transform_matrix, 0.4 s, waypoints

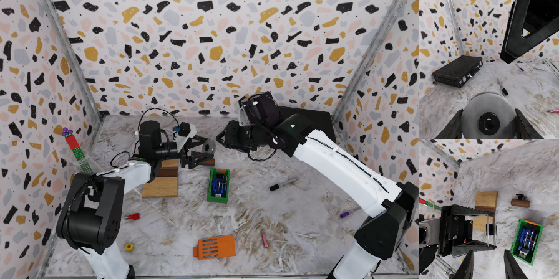R 357 17 297, 51 54 -67, 17 -83 -53, 34. L 377 66 226, 19 -98 -7, -98 -19 -3, 59. Camera -136 88 848, 66 -4 -75, -2 -100 3
right matrix: 0.845 0.174 0.505 0.357 -0.152 -0.828 0.540 0.017 0.512 -0.533 -0.673 0.297; gripper: 0.034
left matrix: -0.016 -0.982 0.187 0.377 -0.072 -0.185 -0.980 0.066 0.997 -0.029 -0.068 0.226; gripper: 0.059

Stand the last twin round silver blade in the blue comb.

right matrix: 0.851 0.174 0.495 0.356 -0.145 -0.829 0.540 0.018 0.505 -0.532 -0.680 0.294; gripper: 0.035
left matrix: -0.066 -0.987 0.146 0.373 -0.049 -0.143 -0.989 0.062 0.997 -0.072 -0.039 0.239; gripper: 0.019
